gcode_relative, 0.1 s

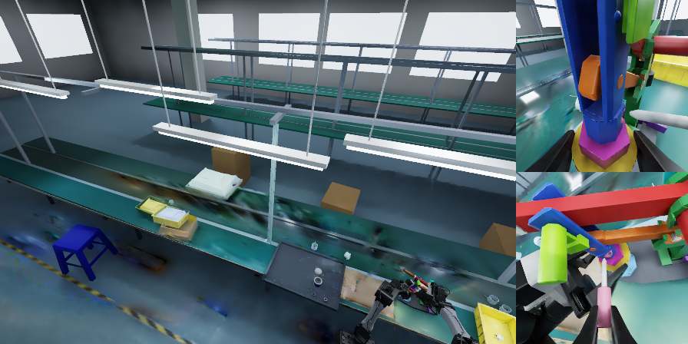R 334 -154 196, 68 21 -70, -19 -87 -46, 13. L 416 -147 129, 48 -87 -12, -88 -47 -4, 61. Camera -861 589 1754, 80 25 -54, 30 -95 0

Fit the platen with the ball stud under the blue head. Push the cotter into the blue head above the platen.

T1 G91 G1 X0.7 Y0.1 Z-0.3 A0.0 B0.1 C0.1 S0.0
T2 G91 G1 X0.0 Y0.0 Z0.0 A0.0 B0.0 C0.0 S19.8
